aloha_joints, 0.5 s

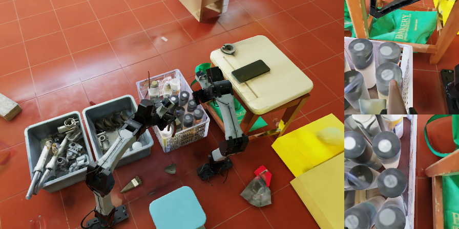R joints -12 76 99 -83 -7 -12, 278 -352 320, 51 1 -86, 1 -100 -1, 95. L joints -54 105 101 -27 30 10, 238 -165 307, 3 -89 -45, -99 -8 10, 20. Camera -330 119 1330, 48 -24 -84, -44 -90 0
[-0.941, 1.828, 1.755, -0.471, 0.530, 0.174, 0.22, -0.215, 1.320, 1.722, -1.444, -0.119, -0.203, 1.00]

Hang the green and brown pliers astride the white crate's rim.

[-0.981, 1.830, 1.727, -0.249, 0.569, 0.223, 0.09, -0.215, 1.320, 1.722, -1.444, -0.119, -0.203, 1.00]
